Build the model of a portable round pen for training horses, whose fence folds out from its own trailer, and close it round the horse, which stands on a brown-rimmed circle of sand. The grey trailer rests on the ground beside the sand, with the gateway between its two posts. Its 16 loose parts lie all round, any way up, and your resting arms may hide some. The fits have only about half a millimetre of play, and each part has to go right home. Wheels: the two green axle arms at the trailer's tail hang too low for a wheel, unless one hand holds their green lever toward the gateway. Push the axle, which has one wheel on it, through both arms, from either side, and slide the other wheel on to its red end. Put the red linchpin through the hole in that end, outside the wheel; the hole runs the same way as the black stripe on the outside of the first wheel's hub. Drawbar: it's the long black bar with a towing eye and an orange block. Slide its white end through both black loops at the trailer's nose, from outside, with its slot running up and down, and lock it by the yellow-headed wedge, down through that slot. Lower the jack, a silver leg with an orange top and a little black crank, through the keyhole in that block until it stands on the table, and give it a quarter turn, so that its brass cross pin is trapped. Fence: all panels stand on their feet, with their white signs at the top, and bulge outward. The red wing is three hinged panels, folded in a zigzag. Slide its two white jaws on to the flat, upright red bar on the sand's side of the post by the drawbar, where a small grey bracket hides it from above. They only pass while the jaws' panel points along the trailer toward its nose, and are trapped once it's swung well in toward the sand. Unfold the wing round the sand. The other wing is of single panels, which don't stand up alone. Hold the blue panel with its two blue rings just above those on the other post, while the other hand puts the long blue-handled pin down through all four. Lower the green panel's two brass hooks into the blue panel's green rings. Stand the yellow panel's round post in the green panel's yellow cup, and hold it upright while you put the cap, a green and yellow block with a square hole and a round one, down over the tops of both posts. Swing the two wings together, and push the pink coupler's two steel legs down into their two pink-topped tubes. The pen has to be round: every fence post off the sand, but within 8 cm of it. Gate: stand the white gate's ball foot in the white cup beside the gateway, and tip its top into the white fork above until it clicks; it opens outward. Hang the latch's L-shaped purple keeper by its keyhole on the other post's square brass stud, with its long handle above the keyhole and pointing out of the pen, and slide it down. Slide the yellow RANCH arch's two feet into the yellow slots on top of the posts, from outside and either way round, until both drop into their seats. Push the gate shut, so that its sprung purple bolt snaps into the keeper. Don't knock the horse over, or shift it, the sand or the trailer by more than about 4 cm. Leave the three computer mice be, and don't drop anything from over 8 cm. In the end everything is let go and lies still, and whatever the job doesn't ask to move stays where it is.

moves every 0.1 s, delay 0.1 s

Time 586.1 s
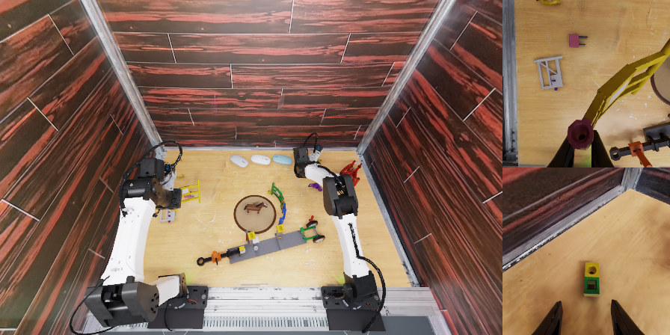C551 R587720434558553561572501430049 L432670348500592539600500500014

R503499497501504498500
R503499497501504498500
R502501497500503498500
R502503497
R502504497
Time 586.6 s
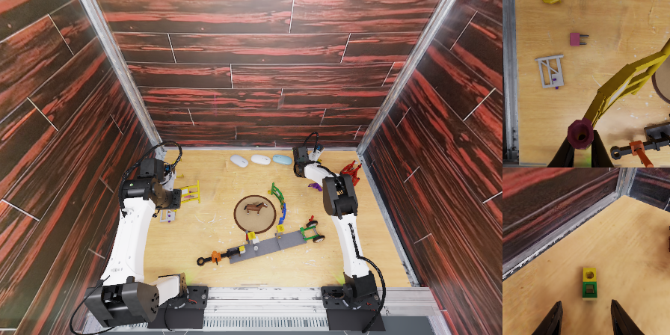C551 R587718435561551561569502428049 L431670347500592538600500500014

R501506497
R501506498
R500504498
R500502499
hold
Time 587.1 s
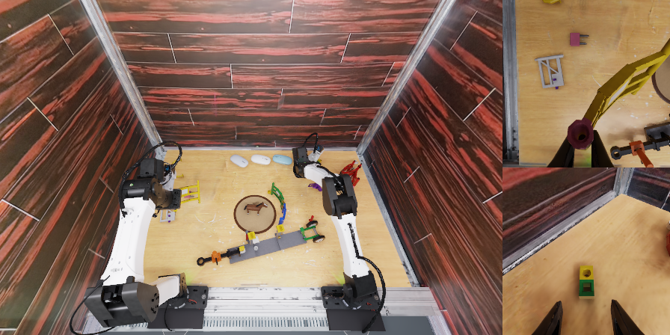C551 R588719434562551559569500427049 L431670347500592538600500500014

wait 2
R504503504
R509507507499500500500
R510508508
R509508509
R511507509
R511504510
